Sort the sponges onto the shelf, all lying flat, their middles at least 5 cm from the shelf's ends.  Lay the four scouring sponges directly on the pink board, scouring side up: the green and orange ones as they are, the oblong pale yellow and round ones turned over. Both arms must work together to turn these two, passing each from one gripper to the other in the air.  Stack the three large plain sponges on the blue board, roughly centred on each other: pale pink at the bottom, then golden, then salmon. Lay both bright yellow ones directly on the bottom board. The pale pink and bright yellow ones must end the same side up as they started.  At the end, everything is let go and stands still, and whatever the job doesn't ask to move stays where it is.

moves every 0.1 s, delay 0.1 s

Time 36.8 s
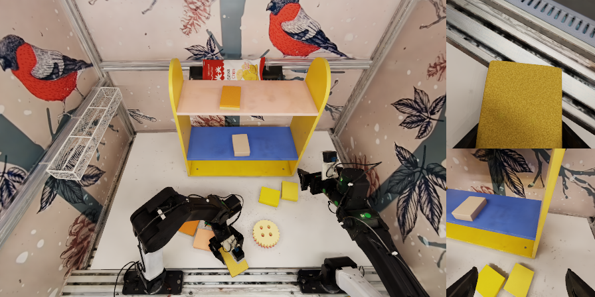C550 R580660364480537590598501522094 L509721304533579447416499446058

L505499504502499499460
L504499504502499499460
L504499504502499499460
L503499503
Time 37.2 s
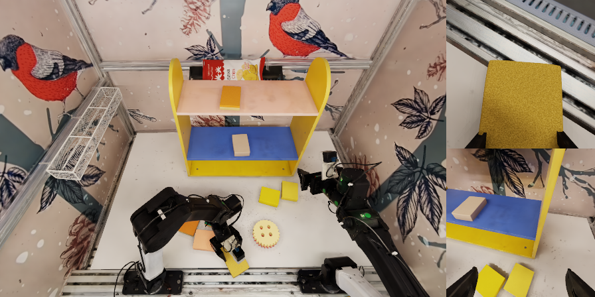C550 R580660364480537590598501522094 L510721304533579448416499445058

L502499503
L502499502
L501499502
L501499502
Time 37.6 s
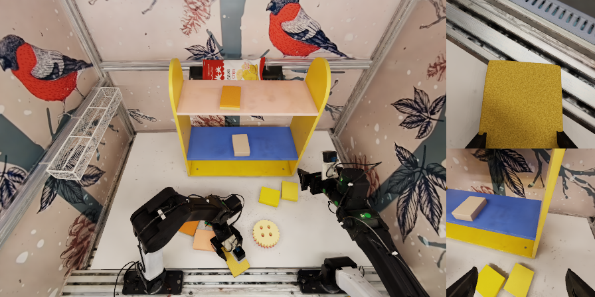C550 R580660364480537590598501522094 L510721305534579448417500445058

L500499502
hold
hold
L500499501
L500499501
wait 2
L501498501
L498494498499500501490
L496489494498499503490
L497481493497498503490
L499476493498498504490
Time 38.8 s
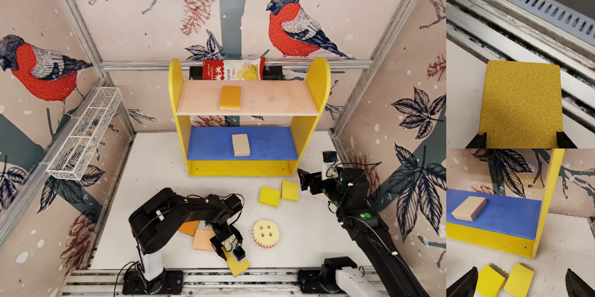C550 R580660364480537590598501522094 L510718304534579449417500444057

L506469503500492503490
L511466512503486502490
L514463532506472502490
L516463548507461502490
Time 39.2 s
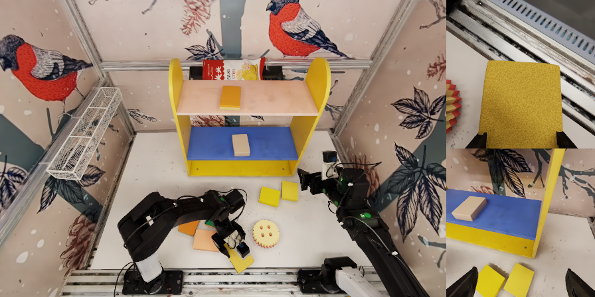C550 R580660364480537590598501522094 L513709307538581455421502438057

L517464563508450501490
L517465575508443499490
L515465581508440496490
L515462584509438493490
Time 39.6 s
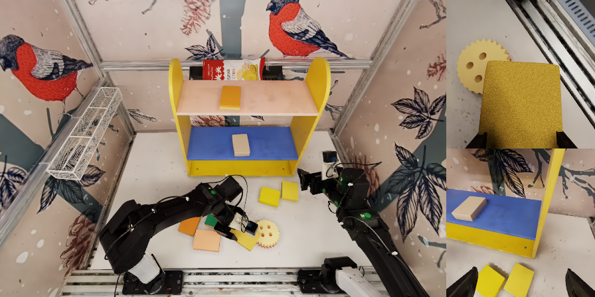C550 R580660364480537590598501522094 L517698322551584482455508411057

L514459586510438490490
L512456587512437487490
L510453588513437484490
L508452588515437481490
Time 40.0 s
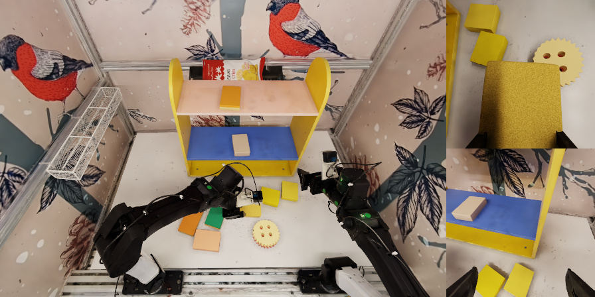C550 R580660364480537590598501522094 L520687345553581525518518403057

L507456586516438479490
L505463584516439478490
L502472579515441478490
L498473576516442477490
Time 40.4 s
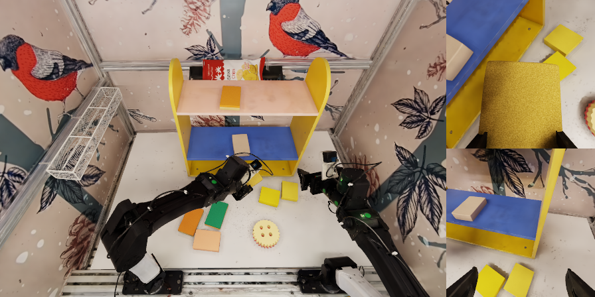C550 R580660364480537590598501522094 L522679364541571558564523427057

L496466577518445475490
L496460577519448474490
L498457576519456475490
L498458574518463476490
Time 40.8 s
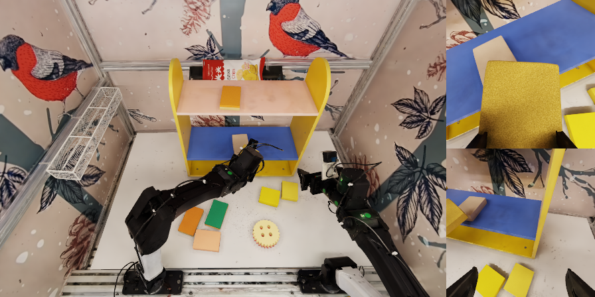C550 R580660364480537590598501522094 L524673384518557580593515468057

L492474569515472483490
L488490563511479488490
L489502547507486494490
L493505536506491496490
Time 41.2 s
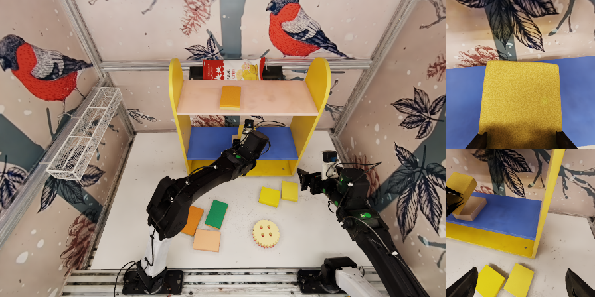C550 R580660364480537590598501522094 L524666403505546588600502493057

L496500523505494497490
L498495516506496497490
L498493513506496497490
L498494512506496497490
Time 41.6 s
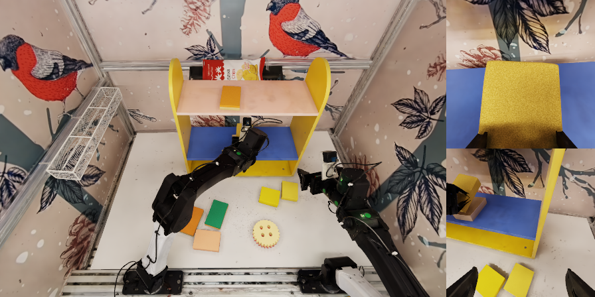C550 R580660364480537590598501522094 L523668407503547588600502496057

L498495512506496497490
L497495512505496497490
L497496511505496498490
L498498509503497499490
